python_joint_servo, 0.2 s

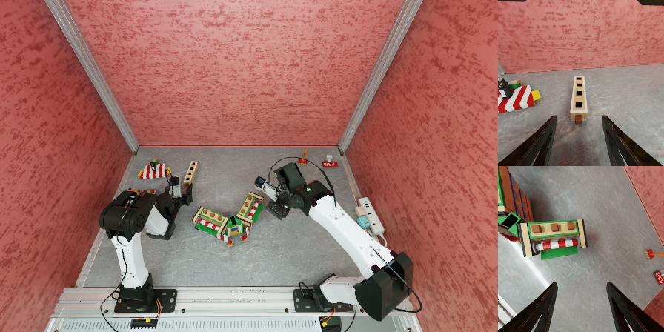R joints 29 76 71 -55 -1 -30, 284 -142 194, 43 26 -87, 81 -54 24, 69. L joints -8 118 29 78 1 1, 444 245 64, 98 -14 -17, -14 -99 -1, 64. Camera -122 -36 893, 63 -1 -77, -1 -100 1
right.servo_j([0.507, 1.328, 1.235, -0.954, -0.015, -0.525])
right.gripper.move(0.069)
left.servo_j([-0.134, 2.051, 0.513, 1.361, 0.010, 0.010])
left.gripper.move(0.064)

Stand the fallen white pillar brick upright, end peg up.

left.servo_j([-0.130, 2.169, 0.594, 1.396, 0.013, 0.007])
